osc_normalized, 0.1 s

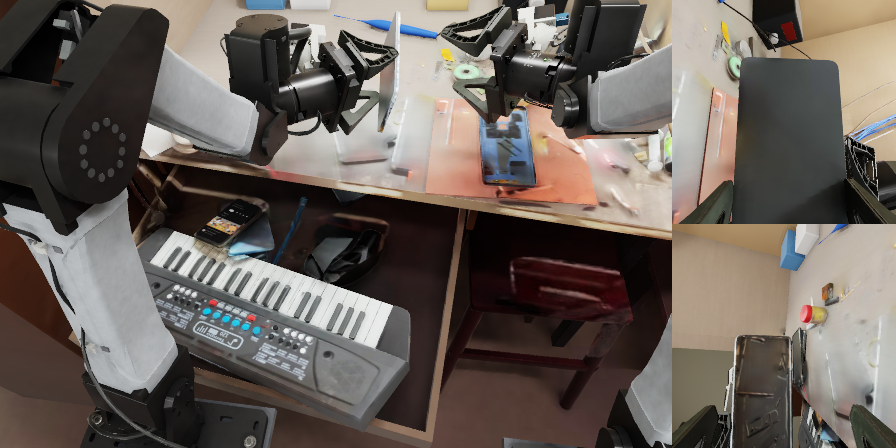R 486 -60 151, 54 81 -21, 6 -29 -96, 91. L 452 40 150, 63 -75 -20, -3 -29 96, 75. Camera -85 -5 560, 57 14 -81, 14 -99 -8

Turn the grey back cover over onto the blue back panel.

[-0.002, 0.011, 0.012, 0.059, -0.005, -0.002, -1.00, -0.005, -0.023, 0.014, -0.062, -0.006, 0.001, -0.40]
